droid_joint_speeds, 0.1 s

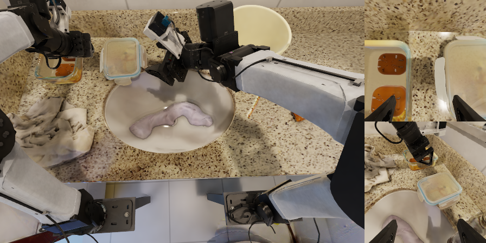R joints 23 97 61 3 -38 -28, 382 49 176, 36 83 -43, 93 -36 9, 79. L joints 10 112 83 -29 4 7, 486 301 98, 54 2 -84, 3 -100 0, 78. Camera 54 3 564, 35 -4 -94, -5 -100 2

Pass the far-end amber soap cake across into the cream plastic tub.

[0.00, 0.00, 0.00, 0.00, 0.00, 0.00, 0.16, 0.17, 0.49, 0.81, -0.49, 0.04, 0.19, 0.17]
